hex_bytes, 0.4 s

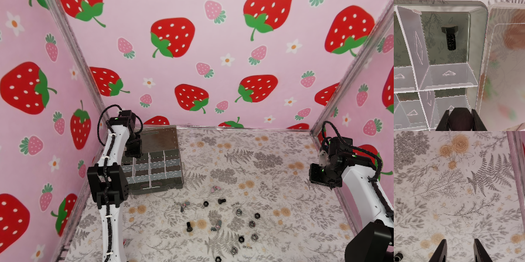R 460 729 398, 9 95 31, 96 0 -28, 32. L -277 805 572, 4 99 14, -16 -13 98, 25. Camera 890, 0 75 67, 100 0 0

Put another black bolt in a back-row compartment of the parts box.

800800800800800800AB48107D59838C78127E5FFF
